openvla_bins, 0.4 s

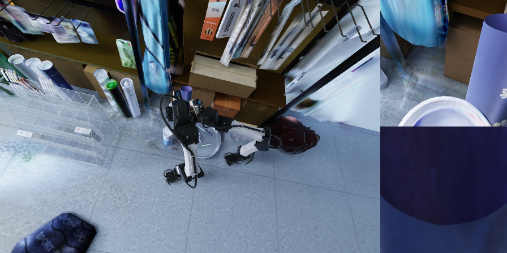R -31 -79 980, -86 -31 42, 52 -53 67, 65. L -72 -100 819, -20 -52 83, 98 -12 17, 65. Camera 1193, 14 -40 -91

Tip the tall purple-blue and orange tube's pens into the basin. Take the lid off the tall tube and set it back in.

98 105 141 170 124 142 124 131 122 134 123 126 127 167
